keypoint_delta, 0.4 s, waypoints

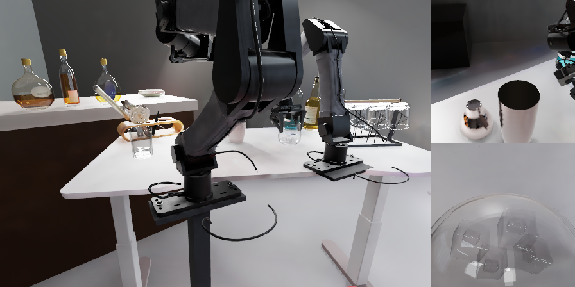R 298 212 878, 13 92 -38, 95 -1 32, 84. L -31 -50 699, 38 21 90, 92 0 -39, 92. Camera 276, 0 30 95, 100 0 0

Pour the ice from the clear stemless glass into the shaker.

R502430478510519590432521566 L500500500500500500500500500
